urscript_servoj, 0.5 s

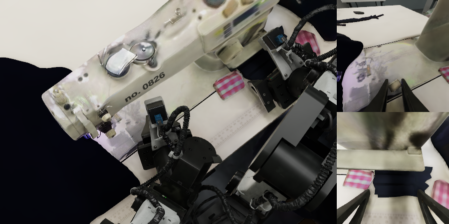R joints -74 91 37 -24 -40 -72, 174 -387 19, 66 2 -75, 3 -100 0, 94. L joints -70 101 31 30 -41 -30, 231 -139 39, 82 -32 -48, -36 -93 2, 27. Camera 29 -13 1005, 20 -15 -97, -61 -79 0
servoj([-1.2974, 1.5866, 0.6486, -0.4213, -0.6942, -1.2484]) # right
rq_move(0) # right
servoj([-1.2192, 1.7586, 0.5432, 0.5252, -0.7102, -0.5160]) # left
rq_move(182) # left

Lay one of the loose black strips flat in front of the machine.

servoj([-1.2978, 1.6264, 0.6529, -0.4221, -0.6955, -1.2546]) # right
rq_move(75) # right
servoj([-1.1814, 1.9455, 0.6080, 0.5412, -0.9777, -0.6859]) # left
rq_move(235) # left
